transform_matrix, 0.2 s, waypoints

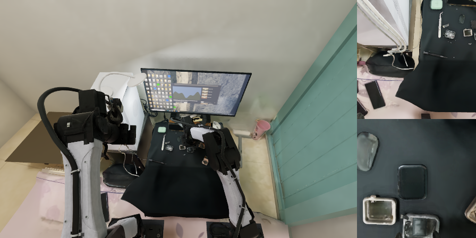R 472 -20 58, 28 2 -96, 14 -99 2, 23. L 272 246 443, 49 0 -87, 0 -100 0, 92. Camera -41 24 930, 63 3 -78, 3 -100 -1
right matrix: 0.949 0.139 0.282 0.472 0.138 -0.990 0.024 -0.020 0.283 0.016 -0.959 0.058; gripper: 0.023
left matrix: 0.871 -0.001 0.491 0.272 -0.001 -1.000 0.000 0.246 0.491 0.000 -0.871 0.443; gripper: 0.092

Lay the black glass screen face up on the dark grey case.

right matrix: 0.944 0.153 0.292 0.479 0.149 -0.988 0.038 -0.018 0.294 0.008 -0.956 0.061; gripper: 0.022
left matrix: 0.871 -0.001 0.491 0.273 0.000 -1.000 -0.001 0.246 0.491 0.000 -0.871 0.443
